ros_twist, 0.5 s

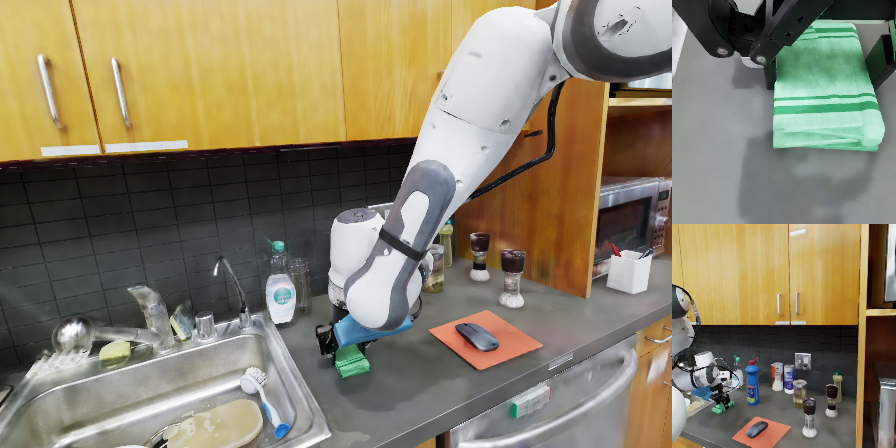R 559 331 12, 29 -1 -96, -8 -100 -1, 62. Camera -21 575 441, 90 -38 -21, -40 -91 -8

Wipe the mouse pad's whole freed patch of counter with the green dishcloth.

twist: {linear: {x: 0.005, y: 0.012, z: 0.062}, angular: {x: 0.03, y: -0.05, z: -0.02}}
gripper: {position: 0.022}
